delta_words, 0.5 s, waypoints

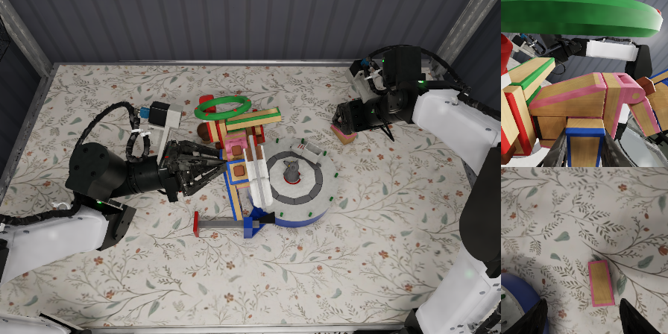R 241 616 479, -27 84 48, 93 11 34, 69. L -40 466 272, 98 -12 14, 6 -54 -84, 31. Camera 709, 1 87 49, 100 -2 0

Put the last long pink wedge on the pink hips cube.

R right 21 down 19 near 12 tipnear 6 ccw 6 tipright 8 close 1 L left 6 down 7 away 11 tipaway 1 ccw 6 tipright 1 close 31
